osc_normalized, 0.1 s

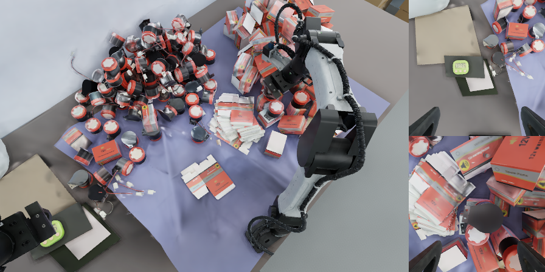R 337 -457 169, 29 -2 -96, 6 -100 4, 88. L 278 279 299, 46 1 -89, 0 -100 -2, 94. Camera 54 0 800, 37 -23 -90, -53 -85 0

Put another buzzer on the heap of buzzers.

[0.022, -0.018, -0.062, 0.017, -0.003, -0.038, -0.87, 0.000, 0.000, 0.000, 0.000, 0.000, 0.000, -1.00]
